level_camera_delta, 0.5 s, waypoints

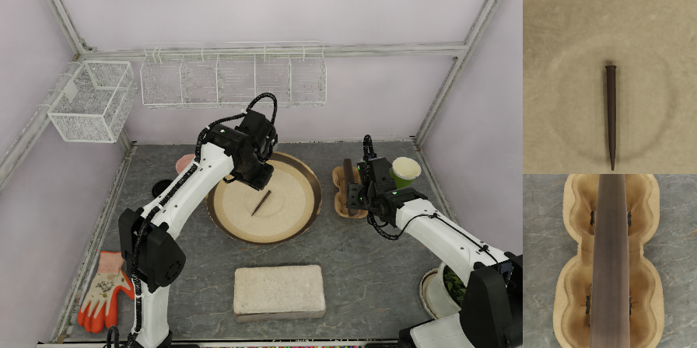R 271 716 504, 7 75 65, 100 -2 -8, 55. L -20 651 507, 21 92 32, 85 -1 -53, 27. Camera 877, -1 78 63, 100 2 0

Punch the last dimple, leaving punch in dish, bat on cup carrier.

done
